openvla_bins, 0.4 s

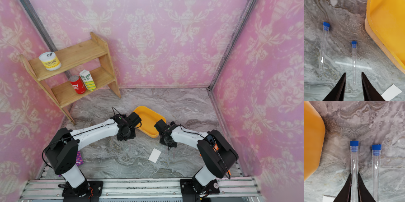R 106 265 890, 7 43 90, 96 22 -18, 12. L -150 218 860, -5 42 91, 98 -16 13, 35. Camera 870, 0 -64 -77

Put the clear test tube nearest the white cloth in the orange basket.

125 100 101 129 124 121 0 128 128 128 128 128 128 91
